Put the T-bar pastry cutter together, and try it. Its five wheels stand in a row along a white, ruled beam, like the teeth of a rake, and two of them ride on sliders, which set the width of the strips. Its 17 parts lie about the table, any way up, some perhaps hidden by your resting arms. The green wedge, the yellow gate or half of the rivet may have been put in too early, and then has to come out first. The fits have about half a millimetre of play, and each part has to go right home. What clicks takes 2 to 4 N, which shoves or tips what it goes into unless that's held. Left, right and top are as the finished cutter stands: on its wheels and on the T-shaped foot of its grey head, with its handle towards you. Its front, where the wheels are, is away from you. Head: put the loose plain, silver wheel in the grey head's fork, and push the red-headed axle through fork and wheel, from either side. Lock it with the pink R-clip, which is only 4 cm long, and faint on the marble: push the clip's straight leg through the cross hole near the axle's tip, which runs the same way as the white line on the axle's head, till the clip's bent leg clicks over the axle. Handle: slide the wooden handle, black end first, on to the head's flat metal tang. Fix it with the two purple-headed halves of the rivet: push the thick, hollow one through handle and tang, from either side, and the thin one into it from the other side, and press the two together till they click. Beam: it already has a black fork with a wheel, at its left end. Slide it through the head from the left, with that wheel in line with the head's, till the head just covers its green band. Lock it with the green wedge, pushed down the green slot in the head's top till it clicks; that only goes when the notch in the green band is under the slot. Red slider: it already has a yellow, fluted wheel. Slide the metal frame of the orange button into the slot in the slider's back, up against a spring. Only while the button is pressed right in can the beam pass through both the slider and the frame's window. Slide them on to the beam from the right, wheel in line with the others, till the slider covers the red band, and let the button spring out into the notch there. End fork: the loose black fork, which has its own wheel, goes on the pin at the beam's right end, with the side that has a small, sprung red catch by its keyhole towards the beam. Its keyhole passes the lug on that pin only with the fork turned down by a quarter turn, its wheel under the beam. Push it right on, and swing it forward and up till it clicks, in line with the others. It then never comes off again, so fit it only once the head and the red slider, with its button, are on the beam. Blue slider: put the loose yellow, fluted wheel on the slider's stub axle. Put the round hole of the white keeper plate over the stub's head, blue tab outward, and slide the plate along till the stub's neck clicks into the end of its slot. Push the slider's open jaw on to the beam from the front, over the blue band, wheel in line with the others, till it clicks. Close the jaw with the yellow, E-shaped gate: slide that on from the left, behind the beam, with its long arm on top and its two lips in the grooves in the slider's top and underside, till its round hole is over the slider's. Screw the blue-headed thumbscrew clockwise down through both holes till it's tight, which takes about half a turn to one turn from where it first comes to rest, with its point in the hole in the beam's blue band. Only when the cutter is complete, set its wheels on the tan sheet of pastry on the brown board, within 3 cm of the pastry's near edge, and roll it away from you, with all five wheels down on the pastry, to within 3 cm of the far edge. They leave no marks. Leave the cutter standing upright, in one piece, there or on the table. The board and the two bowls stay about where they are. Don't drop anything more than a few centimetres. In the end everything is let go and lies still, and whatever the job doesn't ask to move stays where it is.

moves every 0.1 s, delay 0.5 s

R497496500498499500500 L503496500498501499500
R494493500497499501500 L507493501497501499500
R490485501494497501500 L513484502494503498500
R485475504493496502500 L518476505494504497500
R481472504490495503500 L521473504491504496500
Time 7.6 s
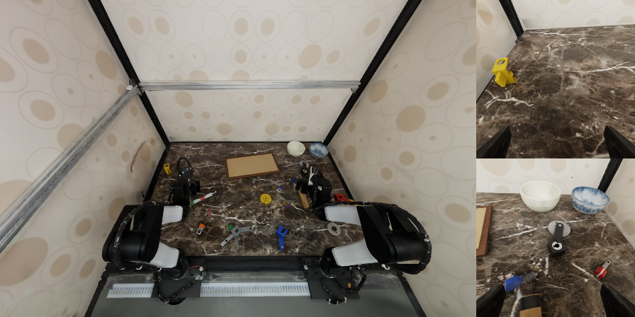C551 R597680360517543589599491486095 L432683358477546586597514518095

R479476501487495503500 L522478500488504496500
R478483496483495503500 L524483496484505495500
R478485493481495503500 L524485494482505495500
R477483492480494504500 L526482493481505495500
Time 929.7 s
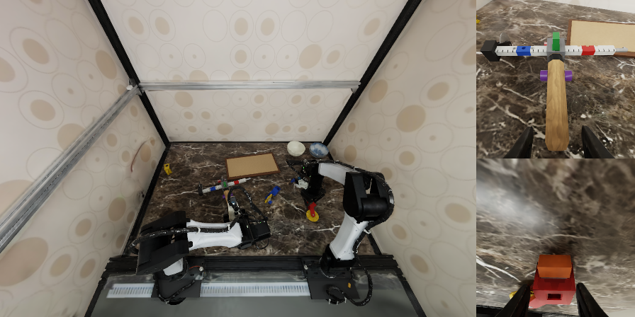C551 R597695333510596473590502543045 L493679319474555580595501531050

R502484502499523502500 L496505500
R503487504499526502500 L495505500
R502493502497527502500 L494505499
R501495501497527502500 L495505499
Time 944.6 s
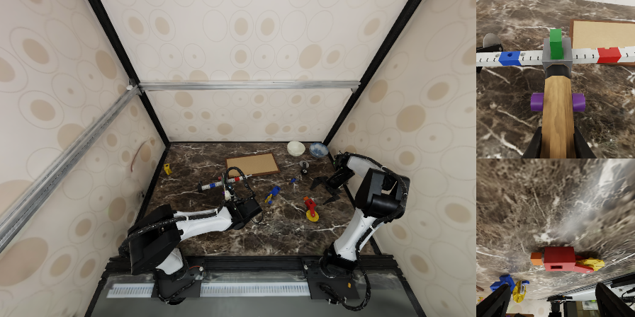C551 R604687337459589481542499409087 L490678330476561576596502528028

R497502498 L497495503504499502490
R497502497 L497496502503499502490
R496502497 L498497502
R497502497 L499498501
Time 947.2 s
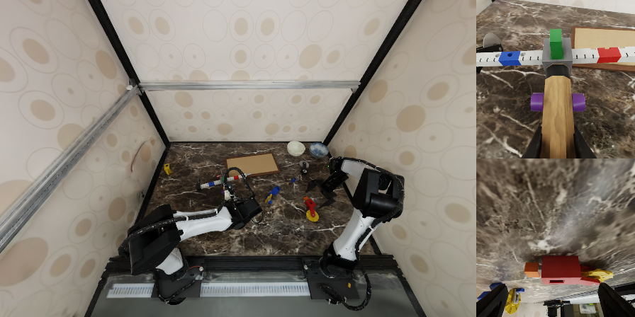C551 R599693335460589479545499411090 L490676331474558577595503530028

R496511497
R496509497
R497507498
R497505499
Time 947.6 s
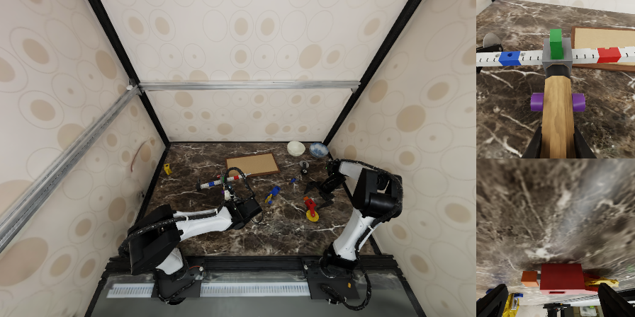C551 R598695334461590480544499410090 L490676331474558577595503530028

R498505498
R498505497
R498505497
R498505497
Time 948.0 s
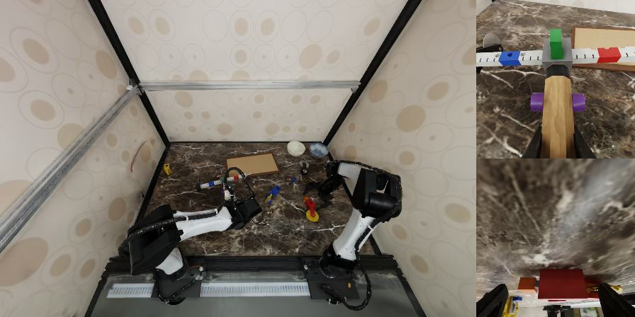C551 R598697334461590480544499410090 L490676331474558577595503530028

R498505497
R498505497
R498504497
R498504497
R498504497
R498504497
R498504498
R499503498
R499503498
R499503498
R499503498
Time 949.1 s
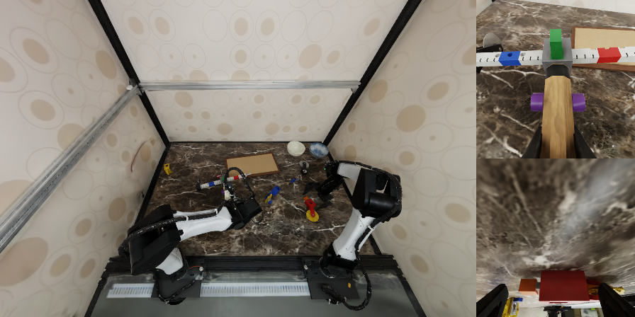C551 R598697334461590480544499410090 L489676331474558577595503530028

R499503499
R499503499
R500503499
R500503499
R500503499
R500503499
R500503499499500500460
R500503499499500500460
R500502499499500500460
R500503499499500500460
R500503499499500500460
R500503499499500500460
R500503499
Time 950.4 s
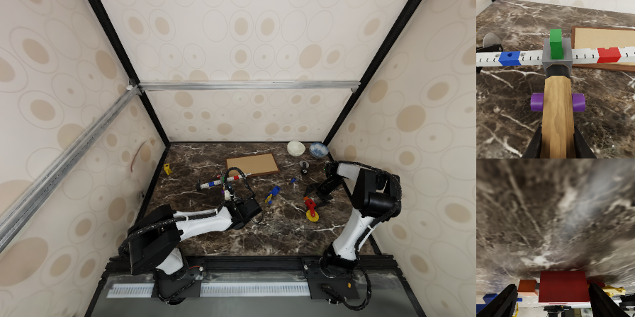C551 R597697334461590480544499410058 L489676331474558577595503529028

R500503499
R500503499
R500502499
R500502499
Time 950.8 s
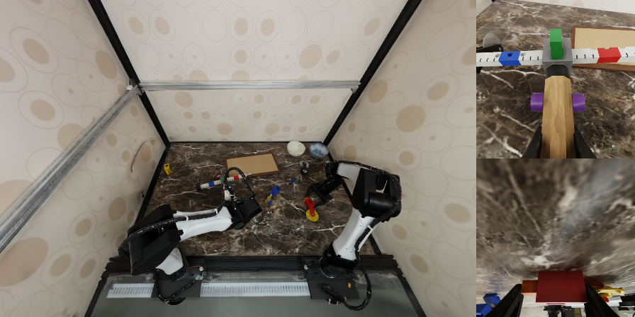C551 R597697334461590480544499410058 L489676331474558577595503529028

R500502499
R500502499
R500502499
R500502499
R500502499
R500502499
R500502499
R501502499
R501496499
R500489499
R500482499
R501476499
R501470499
R501467499
R501471498
R501475498
R501478498
R501479500503500499490
R501482501503500499490
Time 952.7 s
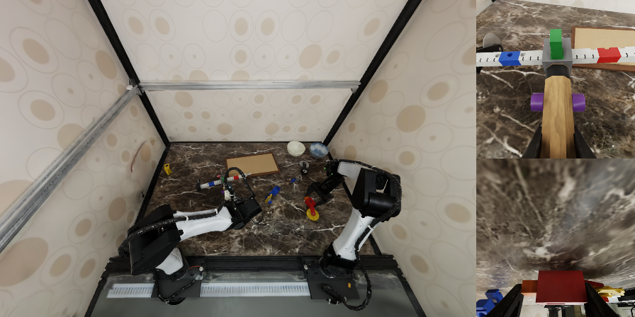C551 R597694334460589478544498410058 L489676331474558577595503529028

R501488501
R501495500
R501496500
R501496501
